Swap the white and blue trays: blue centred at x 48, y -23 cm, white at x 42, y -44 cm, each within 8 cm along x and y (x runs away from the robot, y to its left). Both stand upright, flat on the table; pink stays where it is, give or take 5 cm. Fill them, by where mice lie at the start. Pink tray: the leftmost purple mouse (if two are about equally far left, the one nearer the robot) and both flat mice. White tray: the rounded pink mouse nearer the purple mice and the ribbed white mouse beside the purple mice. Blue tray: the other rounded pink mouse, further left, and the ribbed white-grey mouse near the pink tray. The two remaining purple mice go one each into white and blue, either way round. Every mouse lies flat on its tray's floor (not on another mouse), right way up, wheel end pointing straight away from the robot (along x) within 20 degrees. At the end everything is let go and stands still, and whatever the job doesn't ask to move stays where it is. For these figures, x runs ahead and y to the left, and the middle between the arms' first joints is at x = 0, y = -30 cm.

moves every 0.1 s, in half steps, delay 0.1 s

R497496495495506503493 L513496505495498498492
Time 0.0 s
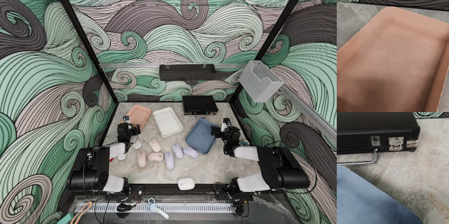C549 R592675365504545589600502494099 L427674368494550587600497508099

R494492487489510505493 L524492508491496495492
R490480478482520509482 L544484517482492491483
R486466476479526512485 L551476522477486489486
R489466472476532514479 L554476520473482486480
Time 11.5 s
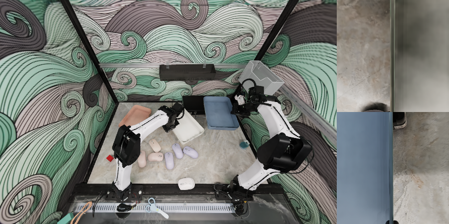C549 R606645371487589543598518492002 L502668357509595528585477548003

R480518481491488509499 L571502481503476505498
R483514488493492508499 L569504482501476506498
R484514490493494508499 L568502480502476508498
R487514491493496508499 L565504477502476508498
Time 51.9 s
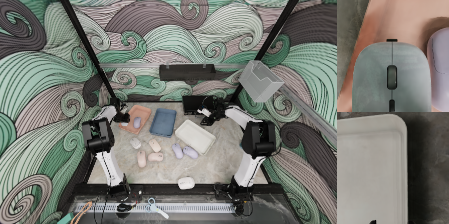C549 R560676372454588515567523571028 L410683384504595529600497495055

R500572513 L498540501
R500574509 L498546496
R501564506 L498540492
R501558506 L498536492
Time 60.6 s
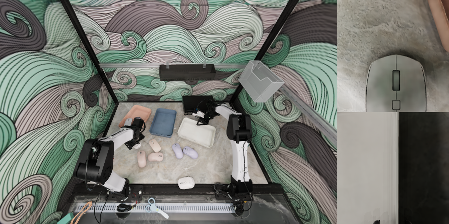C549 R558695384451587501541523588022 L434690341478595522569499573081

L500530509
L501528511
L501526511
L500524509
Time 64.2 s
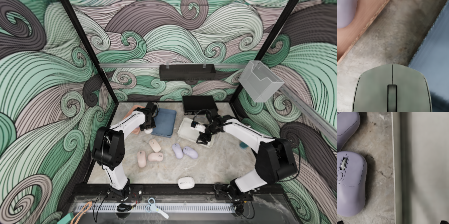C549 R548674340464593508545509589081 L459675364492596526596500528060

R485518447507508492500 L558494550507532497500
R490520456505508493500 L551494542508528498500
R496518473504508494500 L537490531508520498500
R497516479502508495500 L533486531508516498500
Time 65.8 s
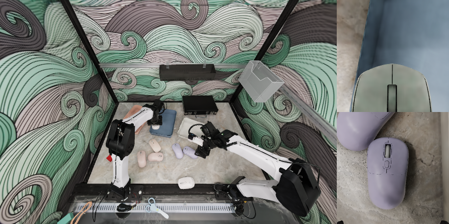C549 R544676323471595514549502587081 L472679375501596526600499500060

R499514498 L513482514508502498500
R500510500 L511484513508502498500
R501506502 L507488510
L503492505
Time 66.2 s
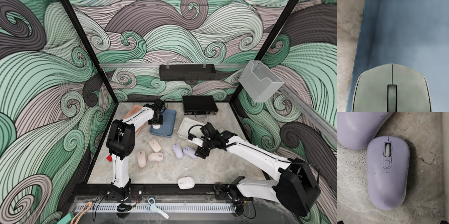C549 R544677323472595514549501587081 L473678376502596528600498499060

L499494503
L499494503
L499494503
L498494501
L498496501
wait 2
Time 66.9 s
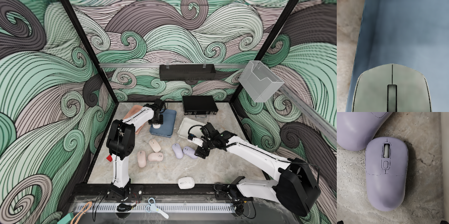C549 R544677323472595515549501587081 L474677376502596530600498499060

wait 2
R482514504 L502514490499496498500
R462526509497502499500 L505530482499494498500
R450542516499504498500 L505548478500492500500
R449546523503508501500 L502558477498490501500
R463526525506508504500 L501536488502490499500
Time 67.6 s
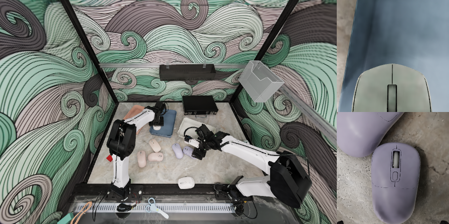C549 R539683323474596512548503587081 L474682374501596529600499500060

R477528522506508504500 L499532498503492496500
R486530518504506505500 L497536499501492497500
R488538512504504503500 L496544495
R491528509 L497540493
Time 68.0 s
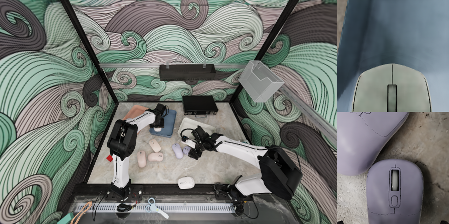C549 R536689325474596513551502586081 L475686374502595531600498502060

R490520512 L494542492
R490516512506502504500 L493546490495496503500
R494518510 L491550486493496503500
R496520506 L493552486492496502500
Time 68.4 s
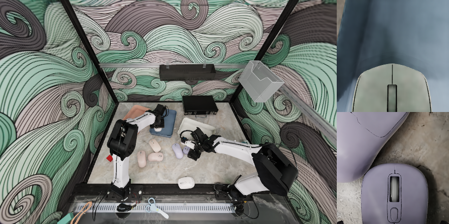C549 R536693325473595514551502586081 L475687375502594533600497502060

R495518507 L493550486492496502500
R495518507 L493548486492496502500
R495518507 L493548486492498502500
R496512506 L493544486492498502500
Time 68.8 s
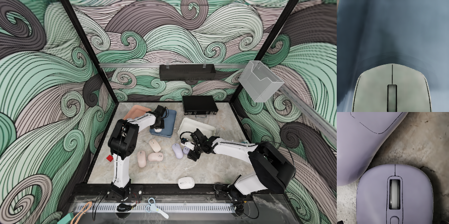C549 R535696325473595515552501586081 L475689375502594533600497502060

R496506506 L493540486490496503500
R495502504501500502495 L493536486490498503514
R495502504500500500495 L493536486492498502508
R497502504500500500489 L493532486492498502500
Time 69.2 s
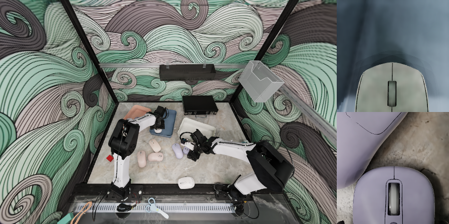C549 R535696325473595515552501586080 L475691375502594533600497502064

R497502504500500500489 L492532484492498502500
R495498504501500502489 L494532483490498503500
R497498504501500502489 L495524485492498502500
R497498504500500500489 L497512490
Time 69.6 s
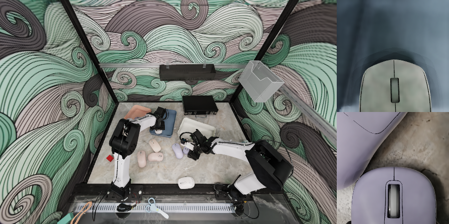C549 R535697325473595515552501586065 L475693374501595532600498502068

R498498501500500500489 L499502494
R498498501500500500489
R498498501500500500495
R498498501500500500495
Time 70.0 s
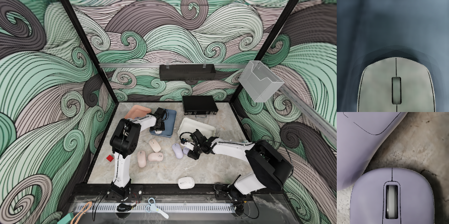C549 R535697326473595515552501586058 L474695373501595530600498503068

R498498501500500500495
R498474501500500500505 L499480498
R500452500 L499462498
R501420502 L501428502
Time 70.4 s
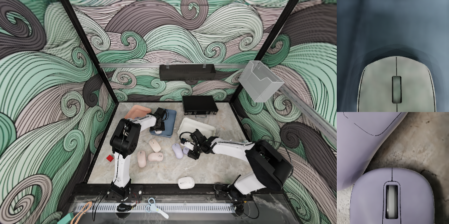C549 R535696326473595514552502586058 L474695373501596529600498503068

R502396499 L506396508
R506398499503502501500 L507382510507500497500
R514418497500504500500 L505386506509500496500
R526444499496514497500 L501408488508494498500
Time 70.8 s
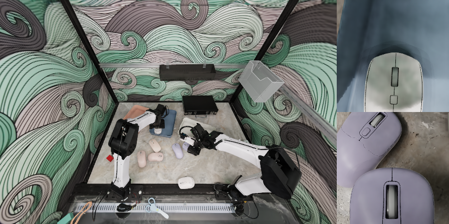C549 R533682328471594517552500586058 L475685373500596528600499503068

R533454504494522496500 L499428476506490499500
R543452524496534497500 L500440464509484500500
R551448542500544500500 L501448455512480501500
R558454552503550501500 L498460445512476503500
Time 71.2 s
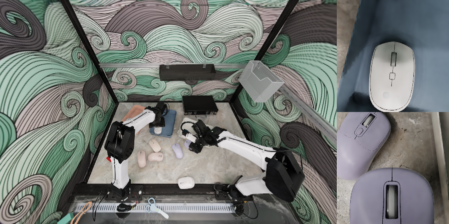C549 R537676330475595516560502580058 L475678369500596529600498508068

R561464553502552499500 L495470444514474502500
R559474553502552499500 L493478445514472502500
R557482557502552499500 L492482446517470503500
R557492559502552499500 L493482450519468502505
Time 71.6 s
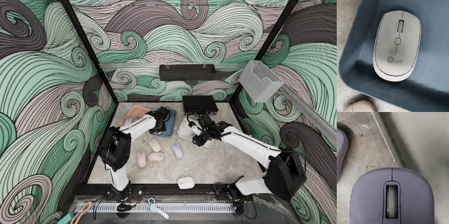C549 R545671338479595523578502562058 L476677357495595530598500518068

R559500558499552498500 L494482452521468501505
R557502559502552499500 L496482455521468501500
R557500563502552499500 L494484456521468501500
R557504563504552500500 L496486455521468501500
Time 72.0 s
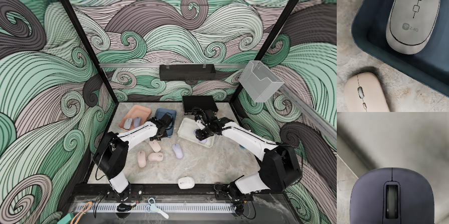C549 R554673346486596525591502541058 L476678347489594533596501530072

R557504568504554500500 L492486453521468501500
R553506563506550499500 L492486455519468502500
R549504559506546499500 L489484459517470503500
R542502551508538498500 L486486467515474504500
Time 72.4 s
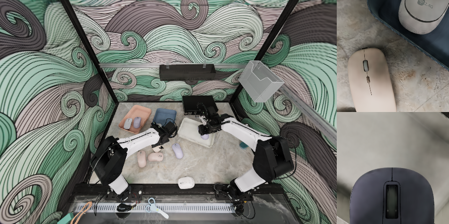C549 R561675354493596527599502517058 L478679338484592536591499541072

R531496536508528498500 L483484479511480504500
R526496532508524498500 L483484484511484504500
R526496530506520499500 L486484485511486504500
R526496532506520499500 L486484485509488505500
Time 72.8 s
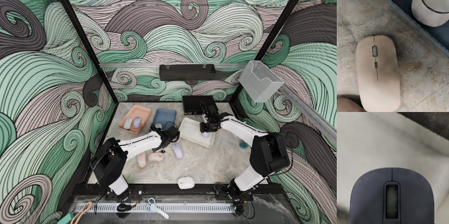C549 R565677358497596528600502504058 L478679333481591537587499549072

R528496531505520497500 L488484484509490505500
R525496528505518497500 L487484486509492505500
R524496526505516497500 L486484485507492505500
R525498524505516497500 L486484485507492505500
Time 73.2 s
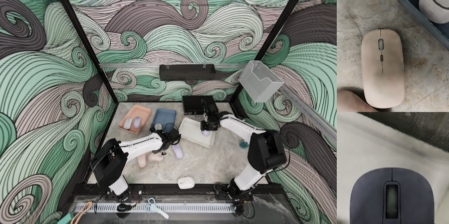C549 R567677361499596528600502496058 L478680330479590537585498553072

R523496520505514497500 L484484490507494505500
R519494517505510497500 L484484494507496505500
R516492514505508497500 L484484499507496505500
R514492515505506497500 L487482500507498505500
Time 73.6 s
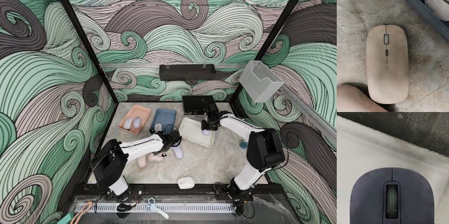C549 R568678362500596528600502492058 L478680329477590537584498555072

R515492513505506497500 L487482500506500504500
R515492513505504497500 L487484500504500505500
R512494510505504497500 L489486501
R508494507 L492492502
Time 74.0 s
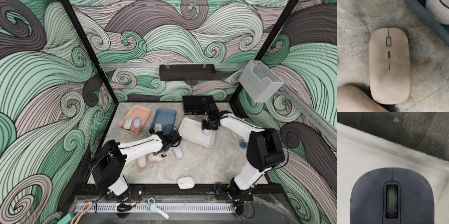C549 R570678362502596529599501490058 L477678328477589539583498555072

R502496504 L496496502
R501496502
hold
hold
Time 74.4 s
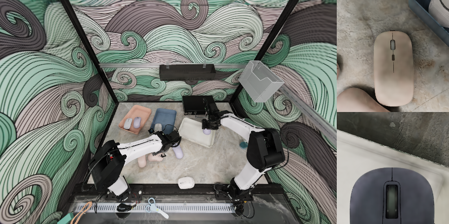C549 R570677363503595530599501489058 L476678328475588539583499555072

L503498501
L504498503
L503498501
L503498501
L503498501
L503498501
R505516497 L493510521
R511532495 L482520540502498499500
R512550492 L474536552502496499500
R509560491 L472550556
R501544497 L482550536
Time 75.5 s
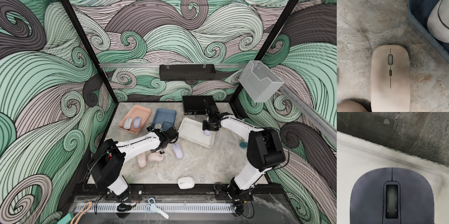C549 R572681363503595530599501487058 L473678334475588540582497558072

R498544501 L490560520497502504500
R496548502 L497560512
R498556496496494500500 L495566509
R498550492493496499500 L495552507
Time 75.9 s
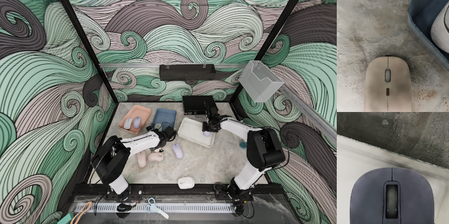C549 R572684363502594533599502487058 L471684337475588540582497558072

R498544492493496499500 L496544506
R497540495494496501500 L497542504
R497542493494496501500 L494544501
R497546488493496499500 L493546499
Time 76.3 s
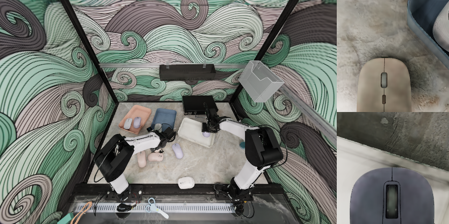C549 R572688364503594533599502487058 L471689338475588541582497557072

R497544488493496499500 L493542499
R497542488493496499500 L493542499
R497542488493496499500 L492542497
R497538488491496500500 L492536497
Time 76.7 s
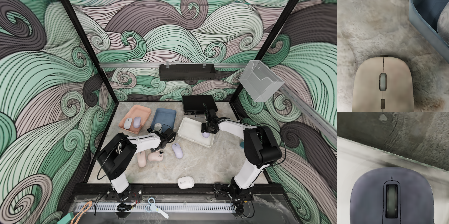C549 R572691364502594534599502487058 L471692338475588541582496557072

R497534488491496500500 L492530497
R496530487491496500500 L492526497
R497528488493496499514 L489526496495500503495
R497528488493496499508 L491522495495500503495
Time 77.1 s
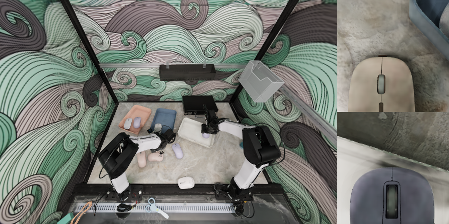C549 R572692364503594533599502487060 L471694339475588540582497557072

R497528486493496499500 L495512498498500501489
R497526484491496500500 L502504499499500498489
R498520487493496499500 L502502499499500498489
R497508495 L502500499500500500489
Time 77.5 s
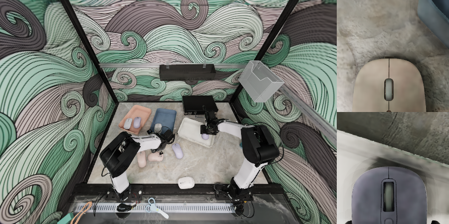C549 R573694363503595531599501488066 L470696338474588539582498558057

R498502496 L502502499500500500489
L502502499500500500489
L502502499500500500495
L502500499500500500495
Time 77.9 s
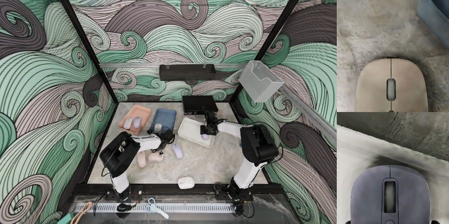C549 R572695363502595531599501489066 L470696338474588539582498558055

L502500499500500500495
L502502499500500500505
R501482497 L502476499
R501462497 L502452499
R500428500 L500418500
